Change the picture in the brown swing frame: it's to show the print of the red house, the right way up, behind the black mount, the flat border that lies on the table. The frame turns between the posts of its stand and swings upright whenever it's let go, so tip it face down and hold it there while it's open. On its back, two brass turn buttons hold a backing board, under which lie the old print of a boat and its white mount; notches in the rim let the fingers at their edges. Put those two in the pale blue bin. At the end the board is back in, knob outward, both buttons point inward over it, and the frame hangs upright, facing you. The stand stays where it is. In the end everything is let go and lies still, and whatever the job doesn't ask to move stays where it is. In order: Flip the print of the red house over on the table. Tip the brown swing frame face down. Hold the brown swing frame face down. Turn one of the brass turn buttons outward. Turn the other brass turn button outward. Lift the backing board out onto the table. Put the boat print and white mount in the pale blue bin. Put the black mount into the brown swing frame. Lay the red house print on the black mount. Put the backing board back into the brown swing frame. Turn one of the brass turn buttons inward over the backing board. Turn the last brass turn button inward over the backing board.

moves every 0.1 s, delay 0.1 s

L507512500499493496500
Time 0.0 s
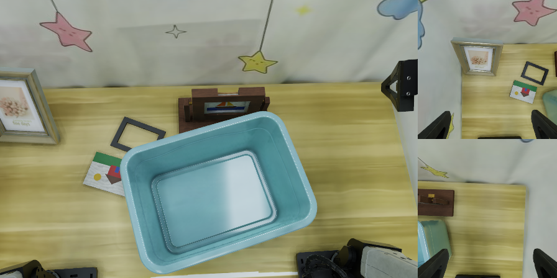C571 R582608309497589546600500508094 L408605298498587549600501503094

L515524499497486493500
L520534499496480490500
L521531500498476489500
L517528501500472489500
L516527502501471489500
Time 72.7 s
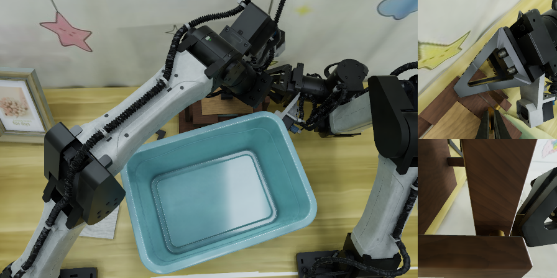C571 R528657339402499519500400498020 L530652328546587519575474439006

L497501500493468500500
L497501499493468499500
L497501499493468498500
L497501499493468497500
L498501499493469496500
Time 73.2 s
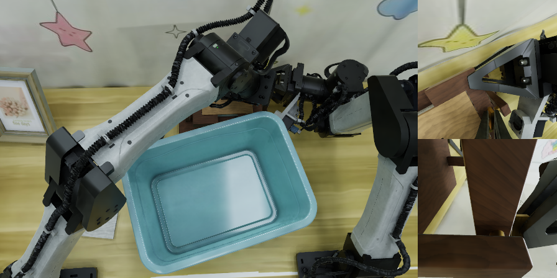C571 R528657339402499519500400496020 L530652328540588527590468470007

L498501499492469495500
L498501499491469494500
L499501499491469494500
L499501499493477495500
L499501499496485497500
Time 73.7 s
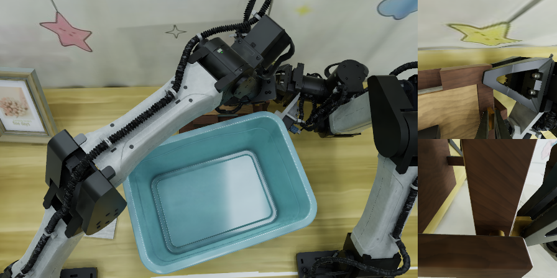C571 R528657339402499519500400495020 L529652328536588531592461503007

L499501498498491499522
L499501498499494500522
L498502498499496501512
L495503497499496502500
L495503497499497503500
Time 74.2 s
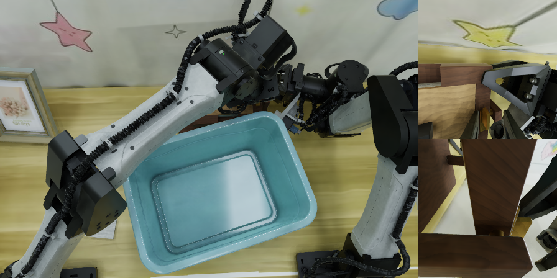C571 R528656339402499519500400494020 L531652329538587532590458508029

L495503498499497503500
L494483497502497500500
L494463496505497497500
L494464496514517505500
L494465497523536513500
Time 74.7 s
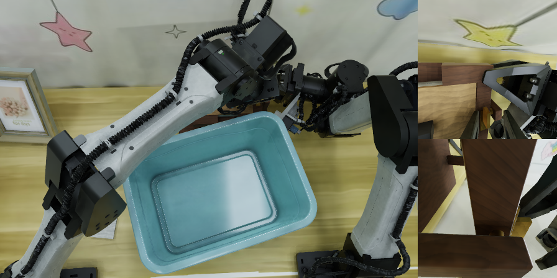C571 R528656339402499519500400494020 L530650328538586532590458506029

L495471498529552521500
L496479498533561526500
L496482499535565528500
L496482499536567529500
L488481498528556521515
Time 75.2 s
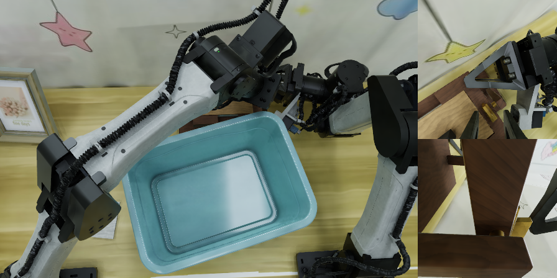C571 R528656339402499519500400494020 L530647328539586534575491435029

L480480498520545513515
L473478497513536505508
L472473500510532500500
L473471503509530497500
L477470502508529496500
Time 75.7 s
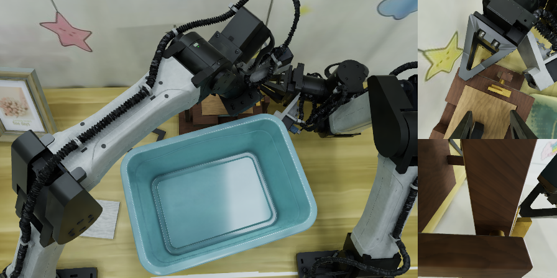C571 R528656339402499519500400494020 L521647326543587524537507407044

L486475498507522496500
L487480494505521497500
L485484491503520498500
L483485492502518498500
L483486493501513499500
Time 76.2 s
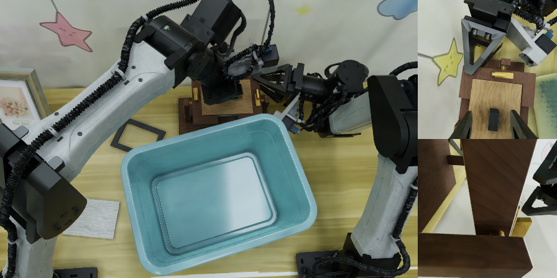C571 R528656339402499519500400494020 L517645328552584516513511401044

L487489492500508500500
L492492490499506501500
L494495490498504501500
L494497491498503502500
L493500493497502502500
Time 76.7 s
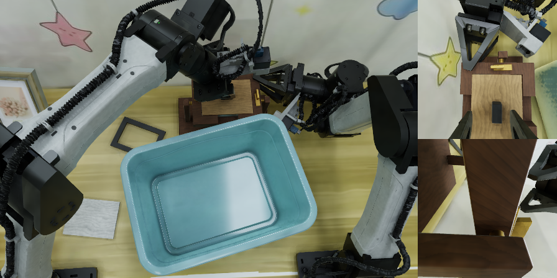C571 R528656339402499519500400494020 L515645328553584513506512401044

L493501493497501502500
L494501493497501502500
L493501494497501502500
L493501494497500502500
L493501494497500502500
L494501494497500502500
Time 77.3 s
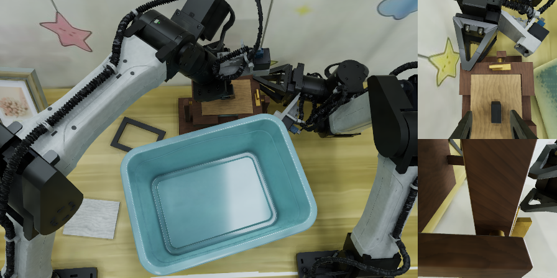C571 R528656339402499519500400494020 L515645327553584513505512401044

L494501494497500502500
L494500494497500502500
L494500494497500502500
L494500494497500502500
L494500494497500502500
L494500494497500502500
L494500495497500502500
L496499497
L497497499
L499496500
